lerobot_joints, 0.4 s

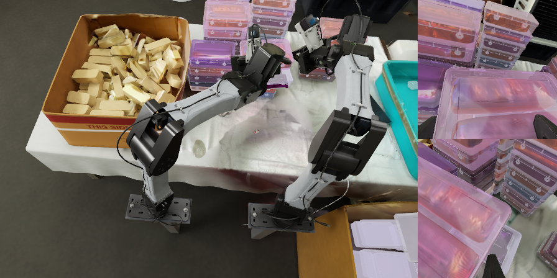R joints -14 99 94 -43 -40 -40, 457 -201 261, 64 51 -57, 65 -76 5, 0. L joints -44 99 82 -9 -36 -31, 429 -78 271, 93 -8 -35, 0 -97 23, 92. Camera -164 32 839, 46 2 -89, 7 -100 1
{"right_j1.pos": -13.9, "right_j2.pos": 99.3, "right_j3.pos": 93.6, "right_j4.pos": -43.5, "right_j5.pos": -40.4, "right_j6.pos": -40.4, "right_grip.pos": 0, "left_j1.pos": -43.9, "left_j2.pos": 98.9, "left_j3.pos": 81.9, "left_j4.pos": -9.0, "left_j5.pos": -36.1, "left_j6.pos": -30.5, "left_grip.pos": 100}

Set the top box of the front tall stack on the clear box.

{"right_j1.pos": -20.9, "right_j2.pos": 107.5, "right_j3.pos": 94.6, "right_j4.pos": -42.2, "right_j5.pos": -56.2, "right_j6.pos": -54.0, "right_grip.pos": 0, "left_j1.pos": -51.1, "left_j2.pos": 112.4, "left_j3.pos": 92.0, "left_j4.pos": -6.4, "left_j5.pos": -41.5, "left_j6.pos": -36.4, "left_grip.pos": 100}
